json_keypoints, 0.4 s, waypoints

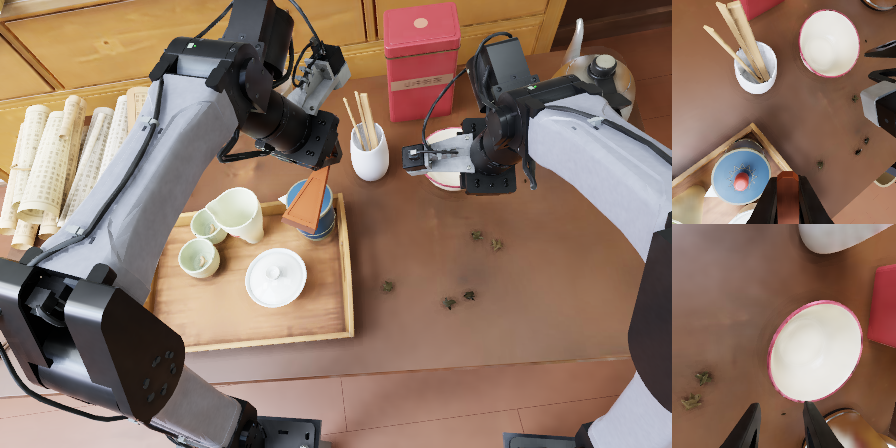R 395 -91 105, 32 17 -93, 94 5 33, 33. L 364 106 202, 25 -35 -90, -45 -86 21, 15. Camera 5 -4 714, 44 16 -89, 7 -99 -15
{"right": {"points": [356.4, -111.5, 216.5, 370.1, -91.8, 95.9, 419.8, -89.4, 113.6]}, "left": {"points": [333.9, 148.2, 310.2, 356.3, 90.7, 205.9, 372.1, 120.7, 198.5]}}

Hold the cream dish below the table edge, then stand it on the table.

{"right": {"points": [353.4, -110.5, 213.7, 362.1, -90.7, 92.6, 413.6, -87.5, 108.9]}, "left": {"points": [333.5, 150.4, 312.0, 359.5, 99.1, 206.3, 368.6, 116.3, 202.0]}}
